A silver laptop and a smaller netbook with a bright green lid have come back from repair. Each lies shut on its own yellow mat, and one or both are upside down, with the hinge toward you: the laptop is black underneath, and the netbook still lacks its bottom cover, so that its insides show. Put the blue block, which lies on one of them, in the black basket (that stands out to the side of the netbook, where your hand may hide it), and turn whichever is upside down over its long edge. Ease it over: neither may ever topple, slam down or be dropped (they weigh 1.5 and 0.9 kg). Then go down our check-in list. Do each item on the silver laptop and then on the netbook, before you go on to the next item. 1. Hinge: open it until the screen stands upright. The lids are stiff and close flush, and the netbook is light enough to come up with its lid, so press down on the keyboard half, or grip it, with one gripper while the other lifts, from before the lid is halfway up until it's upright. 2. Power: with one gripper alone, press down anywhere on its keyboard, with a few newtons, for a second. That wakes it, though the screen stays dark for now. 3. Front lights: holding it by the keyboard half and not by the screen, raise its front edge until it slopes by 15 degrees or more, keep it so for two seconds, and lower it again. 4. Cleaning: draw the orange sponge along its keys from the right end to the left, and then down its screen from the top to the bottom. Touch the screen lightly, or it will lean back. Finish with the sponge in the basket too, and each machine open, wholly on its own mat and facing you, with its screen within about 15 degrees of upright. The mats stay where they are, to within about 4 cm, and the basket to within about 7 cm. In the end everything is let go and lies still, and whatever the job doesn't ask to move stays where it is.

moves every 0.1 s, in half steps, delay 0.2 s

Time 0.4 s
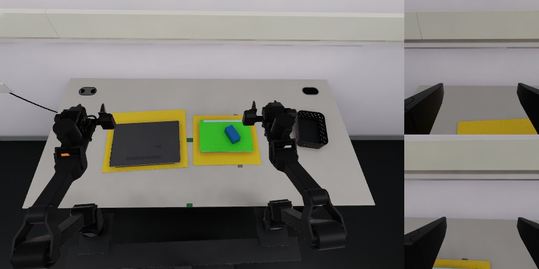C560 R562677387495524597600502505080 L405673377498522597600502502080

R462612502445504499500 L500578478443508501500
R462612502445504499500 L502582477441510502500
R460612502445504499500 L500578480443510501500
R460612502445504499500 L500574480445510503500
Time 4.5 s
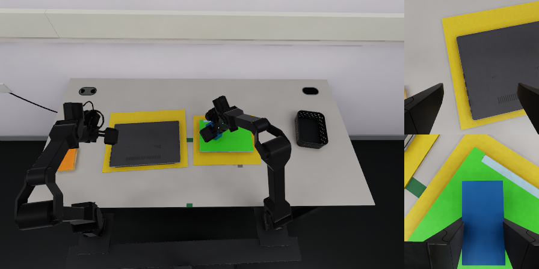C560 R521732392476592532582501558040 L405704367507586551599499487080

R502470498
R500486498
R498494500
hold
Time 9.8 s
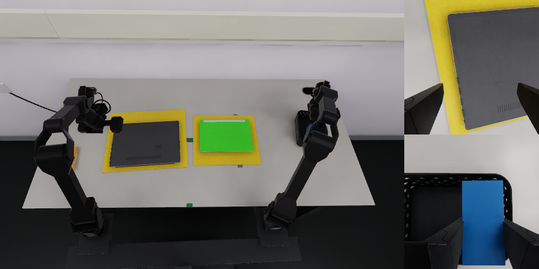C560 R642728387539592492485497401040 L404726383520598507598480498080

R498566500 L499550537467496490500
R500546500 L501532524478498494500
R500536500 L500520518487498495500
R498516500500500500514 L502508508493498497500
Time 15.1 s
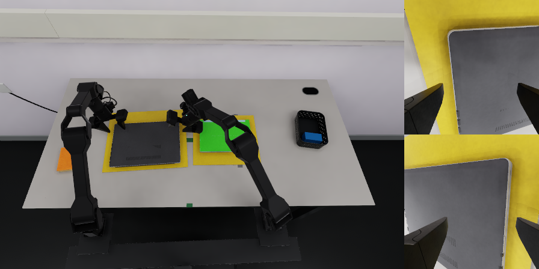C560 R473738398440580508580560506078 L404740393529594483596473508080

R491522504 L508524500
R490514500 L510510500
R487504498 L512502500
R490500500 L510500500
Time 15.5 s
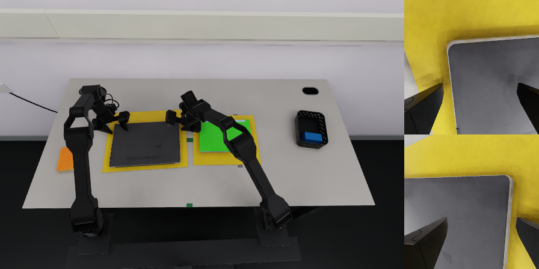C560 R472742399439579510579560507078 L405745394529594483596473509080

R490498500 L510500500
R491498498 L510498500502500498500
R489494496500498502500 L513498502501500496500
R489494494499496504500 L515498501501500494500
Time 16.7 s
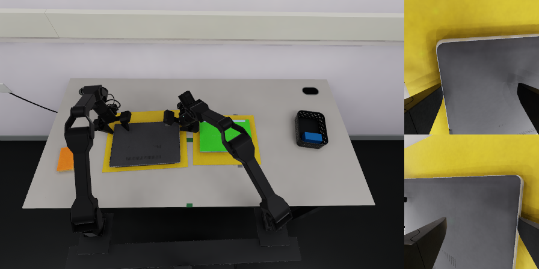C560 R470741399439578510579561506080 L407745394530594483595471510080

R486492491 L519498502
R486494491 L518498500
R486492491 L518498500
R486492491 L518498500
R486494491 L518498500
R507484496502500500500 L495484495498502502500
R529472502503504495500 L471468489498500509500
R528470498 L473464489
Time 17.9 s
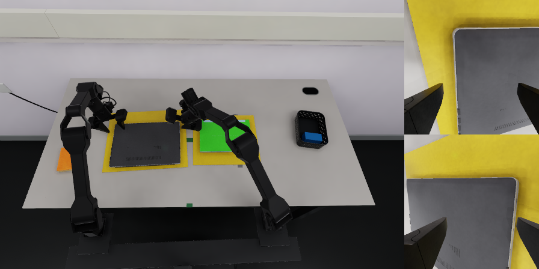C560 R473736398439579511579560506079 L403738392529594483596473510080

hold
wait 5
R498520502496498499500 L505516505500502500500
R496538503491496498500 L510534508
R499528504494496499500 L507528507500502500500
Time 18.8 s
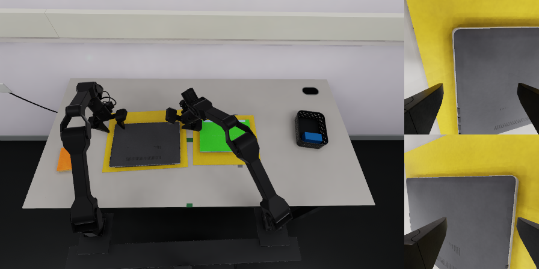C560 R473736398439579511579560506079 L404739392529594482596473510080

R496518501 L507516505
R492512502498498500500 L507514505
R490508502 L509512504
R490502500 L511506502
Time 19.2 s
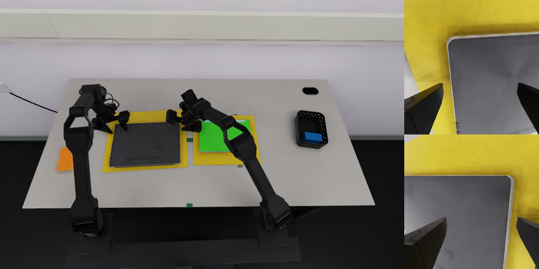C560 R472741399440580507580560505079 L406744393528594481596473508080

R489498498 L510500500500502498500
R489498496 L510498500
R489498496498498502500 L513498502501500496500
R489496496 L513498502
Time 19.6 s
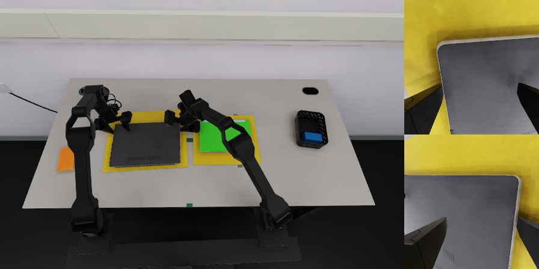C560 R470741398440580506580560506079 L408745394529594482596472507080

R491496496501498504500 L513498502
R489492494501498504500 L515498501501500496500
R486492493499496504500 L518496500501502494500
R484490491499496506500 L522496500500502492500
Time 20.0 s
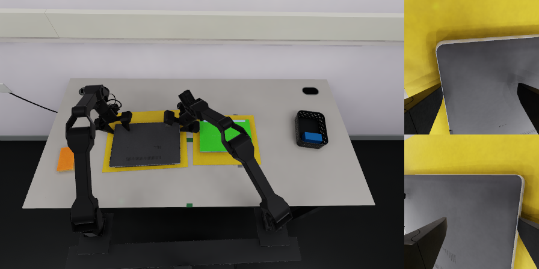C560 R470742398439579506580560505079 L408745394529594482596472508080

R484488491501496506500 L523496503500502492500
R484492491501496504500 L521496502501502494500
R484492493 L518496500
R486492493 L518498500
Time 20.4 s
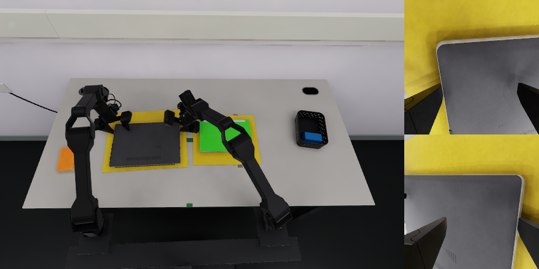C560 R470741398439579505579561505080 L408745394530594482595471508080

R486492491 L518498500
R486492493 L518498500
R484492493 L518498500
R486492493 L518498500
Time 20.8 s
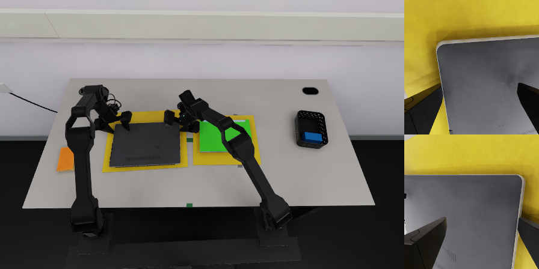C560 R470741398439579505579561505080 L408745394530594482595471508080

R486492493 L518496500
R486492493 L518498500
R482480493505496505500 L517490503505502495500
R478466494509496506500 L517480503509502496500
R480458494518496507500 L517468503516502497500
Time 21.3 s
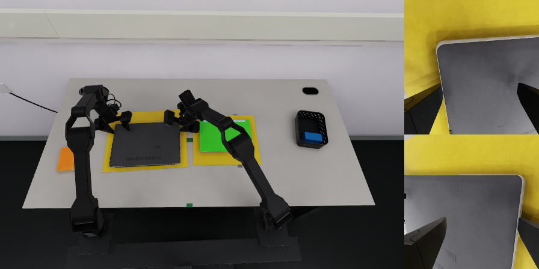C560 R470741398439579506579561505080 L408744394530594483595471508080

R481446496526496507500 L516458507524502497500
R480434502534498507500 L515444513532502498500
R481428506540498508500 L517436521538502498500
R480424512542496508500 L516432529542502498500
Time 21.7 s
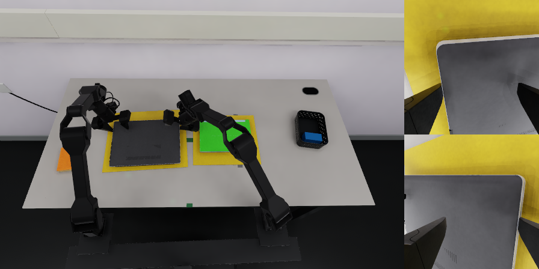C560 R470735399439577517579560513081 L407738395529596496596472504080

R480422520543496510500 L515432536544502497500
R478424525545496509500 L515432542544504497500
R478426525544496507500 L515434544542504498500
R479430527544496507500 L515438544542504498500
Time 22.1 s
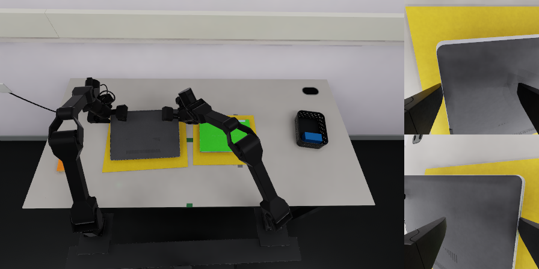C560 R469724405437568537578555530081 L407726401527593523596474496080

R477430527544496507500 L515440544543504500500
R478436523545496509500 L516442540543506500500
R479440517542496508500 L517444533542506498500
R480448492542496508500 L518454507542506498500
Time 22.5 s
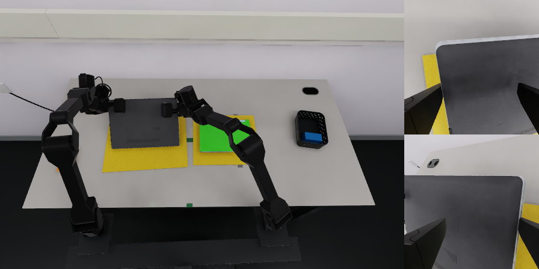C560 R469714412436554555577546545081 L406716410525584548597478489080

R481462467540496506500 L519462484540504498500
R481470449539500502500 L521468463539504500500
R482468442539506500500 L519470453539502500500
R481476438536512499500 L518474449537502501500
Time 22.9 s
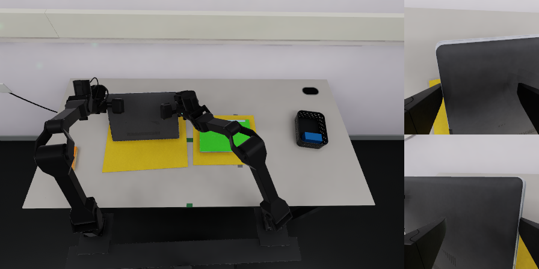C560 R468708411436536568577533554081 L406710408523569569597483484080

R484480442536516497500 L518478449535502501500
R485484446534520497500 L517482452533500502500
R487488447532520498500 L513486453533498502500
R490492449531522500500 L511490451533498502500
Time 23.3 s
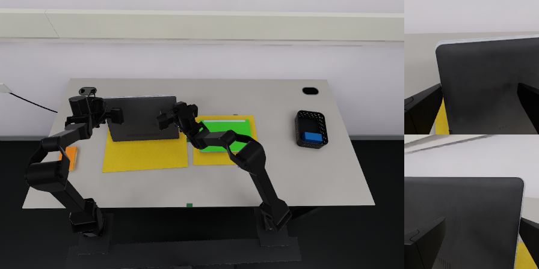C560 R468705402448519583585515550081 L407705399520550584598491483080

R492500451530524498500 L510494449531498502500
R493504446529524500500 L511498443533498502500
R494506442529522500500 L510502439535498501500
R494508432518514500500 L510506431529500502500
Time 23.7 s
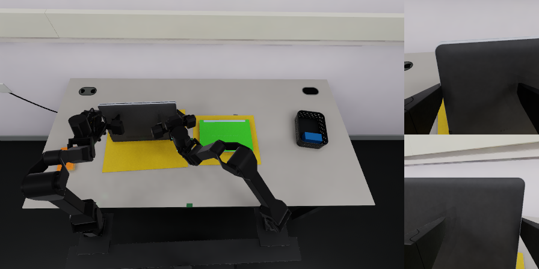C560 R468703393464500593593504536081 L408703389515530594599497485080

R498510427510508500500 L512508426521502502500
R511512434504506499500 L499510433511500502500
R523516444501506496500 L484510440505496503500
R531508471500500482500 L475504466499500516500
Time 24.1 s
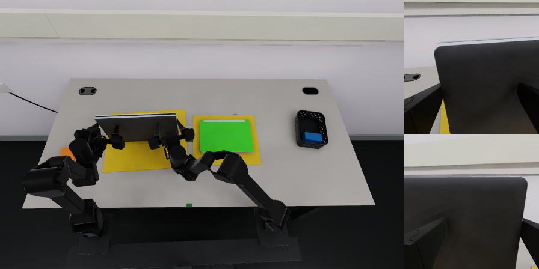C560 R469703380472490595596500529080 L408704375514514598599501486080

R536494497500496471500 L469492488498506529500
R530486506501492463500 L471488500497508535500
R521488504500490461500 L480490500497510535500
R517488503500492461500 L485490499497510535500
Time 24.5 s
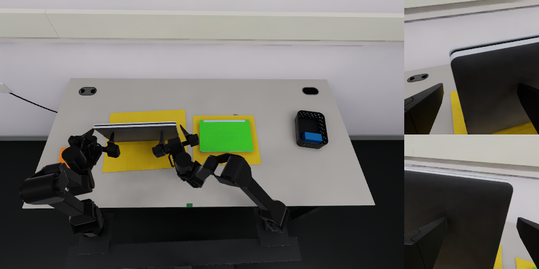C560 R474703376466495594593484533079 L403703371515518597597516482080

R515488503500492461500 L485488499497510537500
R511490502502492459500 L491490498495510538500
R508488500502492459500 L495490497495510538500
R500490500500492461500 L500490498497510535500
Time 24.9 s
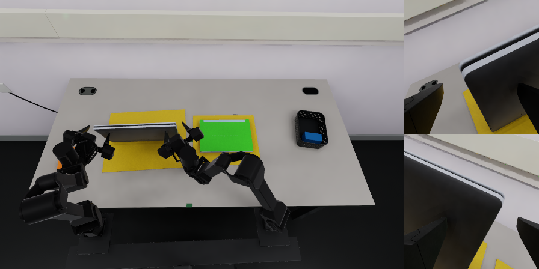C560 R477701376460505591583459539079 L401701371517524595588539474080

R496492501500492461500 L504492499497510535500
R492490502500492461500 L508492498497510535500
R492490500500490459500 L508492498497510535500
R490490500500492461500 L508492500497510535500
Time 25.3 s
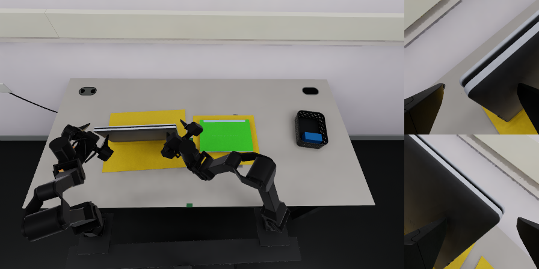C560 R476700376457517589566438544079 L402700370518531593574558466080

R490492502502492461500 L508492500497508537500
R488492500502492461500 L510494500495508538500
R488492500500492461500 L510494500495508538500
R488494500500492461500 L510494500497510535500
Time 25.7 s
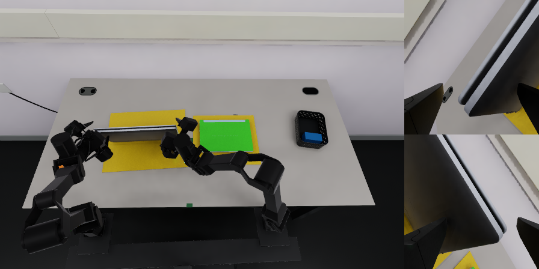C560 R474699375457528586543423547079 L403699370515538591555574460080

R488494500500490461500 L510496500497510535500
R487496498500490461500 L510496500497510535500
R487496498500492461500 L512496500497510535500
R487496498500492461500 L510498498497508535500
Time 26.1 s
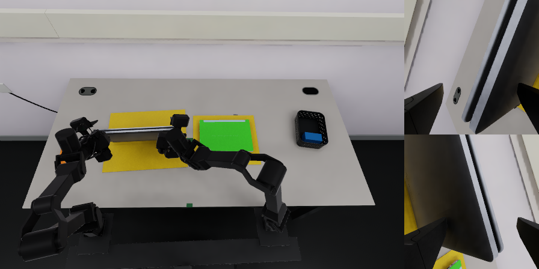C560 R472698375460540582517415550079 L406698370512545589532583454080

R488500500500492461500 L512498498497508535500
R489506486502494471500 L509506486497506527500
R493514475502496479500 L507514474498506521500
R498530460500498490500 L506528458500502510500
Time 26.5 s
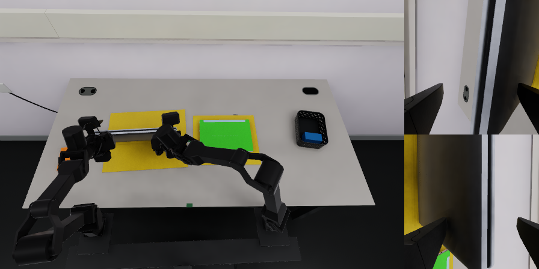C560 R469698374466549580492414550079 L408698369507549587508586450080

R500536451 L504536450
R502546469 L502546469
R500548490 L498548490
R499550516 L499550515
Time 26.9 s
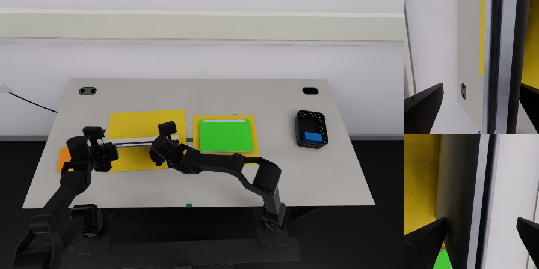C560 R469706365468551579487414550079 L409706361506551586504586449080

R497554527 L497554527
R496558531 L498556533
R494560530498500500500 L498558533500500500500
R495564526494500499500 L497564527494500501500
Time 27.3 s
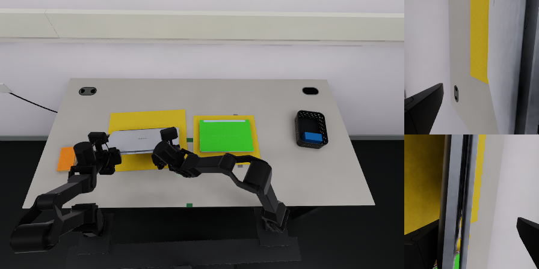C560 R469718369468551580487414550079 L409717364506550586504586449080

R493564524491500498500 L499566525492500500500
R492560520489500496500 L498562521488500500500
R493558516485500495500 L499560516484500501500
R494546511485500495500 L500548512484500501500
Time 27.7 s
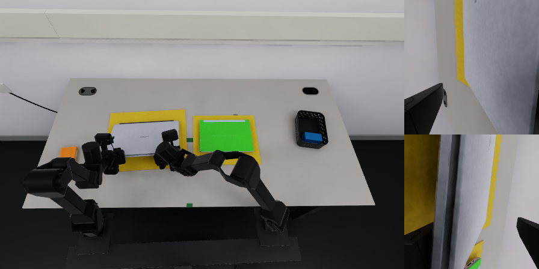C560 R469731373470557577485418555079 L408731369506556583504583444080

R495538507487500496500 L500540508486500501500
R497518505491500498500 L499520506492500502500
R496502503 L501504504496500501500
R497496495496500501500 L501500494496500501500
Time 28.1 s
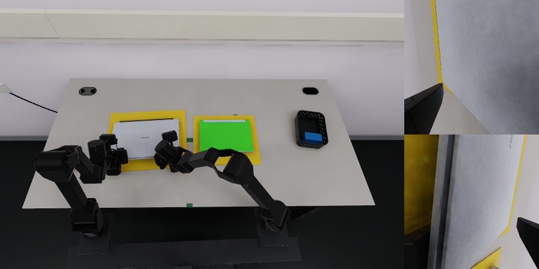C560 R469740374472565571482424563079 L409740370506564576504576435080

R497498486494500501500 L501502485496500501500
R498498480492500502500 L502502479494500499500
R497498476492500502500 L501502475492500500500
R500500478494500501500 L500500478494500499500
